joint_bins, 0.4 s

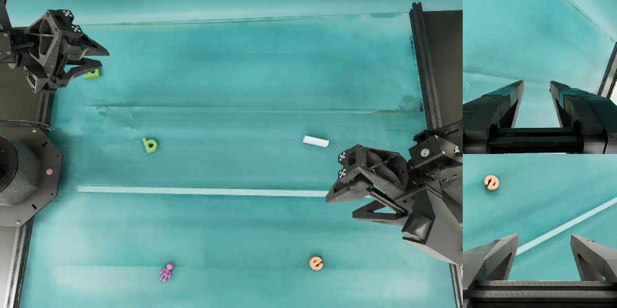R joints 7 -27 46 20 39 -76, -79 -163 177, -28 51 -82, 39 84 39, 46. L joints 53 -39 62 -31 24 -44, 194 262 164, 43 -59 -68, 31 -61 73, 23. Camera -137 11 692, 27 1 -96, 0 -100 -1

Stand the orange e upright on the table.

123 164 108 146 159 80 205 158 144 125 120 146 106 101
